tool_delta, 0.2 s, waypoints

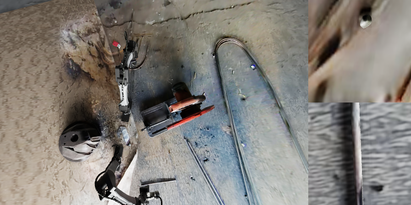R -42 1103 -474, 30 95 4, 10 1 -100, 46. L -208 1147 692, -10 93 36, 97 0 26, 24. Camera 1194, 0 98 20, 100 0 0

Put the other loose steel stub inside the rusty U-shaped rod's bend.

R502500504502502497499 L490499514501495498476
